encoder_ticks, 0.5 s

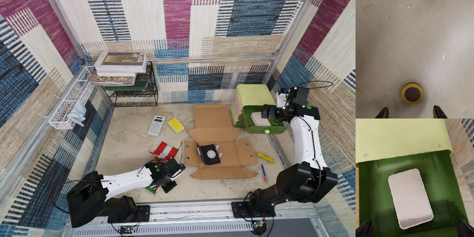R joints -21 86 92 -55 -5 -5, 380 -438 284, 63 -16 -76, -24 -97 0, 93. L joints -57 76 37 -37 -2 -1, 134 104 34, 13 -19 -97, -83 -56 0, 46. Camera -109 46 883, 63 0 -78, -3 -100 -3
1811,3028,3100,1424,1992,1991,93,1403,2918,2472,1626,2030,2042,46

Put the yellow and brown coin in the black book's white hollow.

1811,3028,3100,1424,1992,1991,94,1405,2967,2432,1728,2035,2044,46
